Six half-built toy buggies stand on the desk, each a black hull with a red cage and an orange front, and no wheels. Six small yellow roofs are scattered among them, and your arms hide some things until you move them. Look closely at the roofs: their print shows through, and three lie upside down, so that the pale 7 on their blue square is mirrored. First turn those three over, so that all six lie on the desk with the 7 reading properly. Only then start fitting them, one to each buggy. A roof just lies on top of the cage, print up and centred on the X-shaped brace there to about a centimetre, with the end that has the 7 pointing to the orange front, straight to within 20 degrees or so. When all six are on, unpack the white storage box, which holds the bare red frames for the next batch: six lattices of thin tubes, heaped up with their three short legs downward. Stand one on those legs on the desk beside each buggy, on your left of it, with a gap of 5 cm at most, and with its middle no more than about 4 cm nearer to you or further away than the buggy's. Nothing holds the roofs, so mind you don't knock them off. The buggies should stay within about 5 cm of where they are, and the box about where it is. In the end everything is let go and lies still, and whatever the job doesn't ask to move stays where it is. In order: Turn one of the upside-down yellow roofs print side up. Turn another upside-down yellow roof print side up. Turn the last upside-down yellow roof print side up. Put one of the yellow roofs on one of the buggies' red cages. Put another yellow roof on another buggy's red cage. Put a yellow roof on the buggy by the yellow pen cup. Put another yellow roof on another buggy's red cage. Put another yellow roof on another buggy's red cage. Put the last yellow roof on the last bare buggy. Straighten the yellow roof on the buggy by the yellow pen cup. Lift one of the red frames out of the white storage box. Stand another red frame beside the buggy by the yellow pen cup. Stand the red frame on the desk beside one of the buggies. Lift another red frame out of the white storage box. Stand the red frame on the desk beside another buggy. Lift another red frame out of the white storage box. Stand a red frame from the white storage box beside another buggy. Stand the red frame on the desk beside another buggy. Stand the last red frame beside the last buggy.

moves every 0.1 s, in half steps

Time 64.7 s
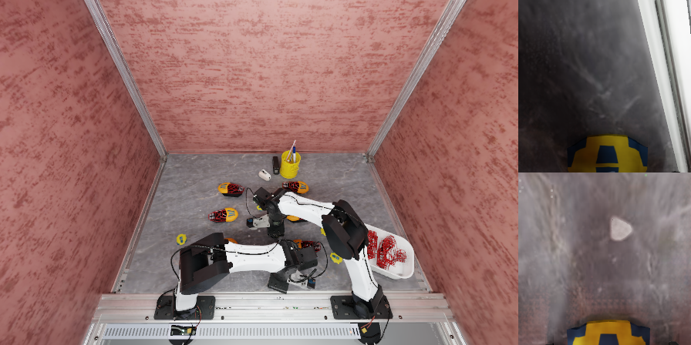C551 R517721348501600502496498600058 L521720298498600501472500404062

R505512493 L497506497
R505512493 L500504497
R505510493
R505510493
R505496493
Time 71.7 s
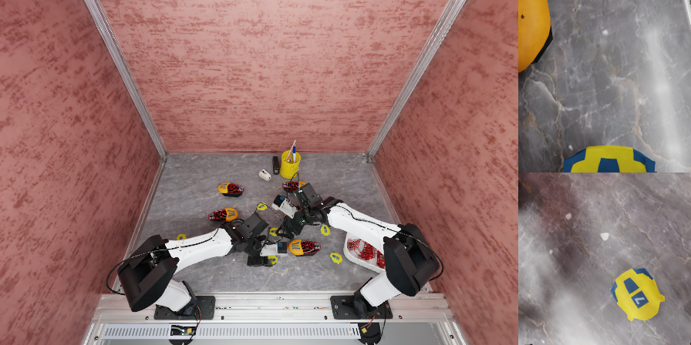C551 R523700344443582509548524584080 L514708312557582491490497401040

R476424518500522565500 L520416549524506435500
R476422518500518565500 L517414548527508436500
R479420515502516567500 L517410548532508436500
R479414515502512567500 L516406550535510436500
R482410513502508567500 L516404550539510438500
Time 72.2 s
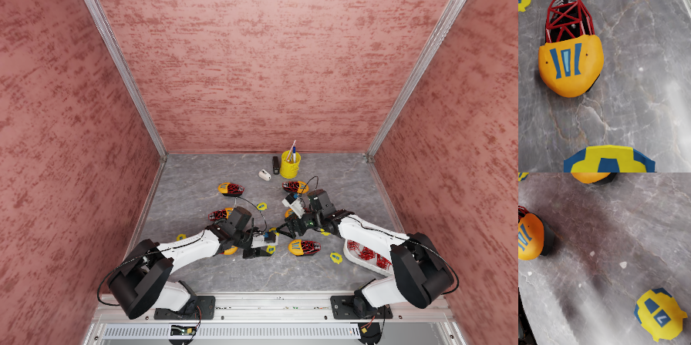C551 R523696345421560514549549572080 L514702321580559498492507401040

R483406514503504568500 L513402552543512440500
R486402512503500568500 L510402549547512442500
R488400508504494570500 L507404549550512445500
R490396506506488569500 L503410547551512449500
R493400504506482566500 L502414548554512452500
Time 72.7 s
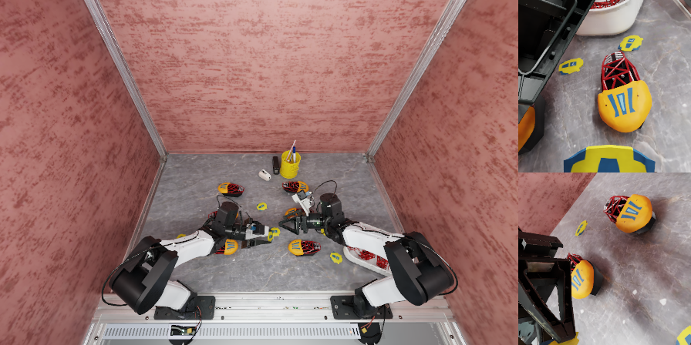C551 R523690346407533514534567566080 L513694329593537504494524403040

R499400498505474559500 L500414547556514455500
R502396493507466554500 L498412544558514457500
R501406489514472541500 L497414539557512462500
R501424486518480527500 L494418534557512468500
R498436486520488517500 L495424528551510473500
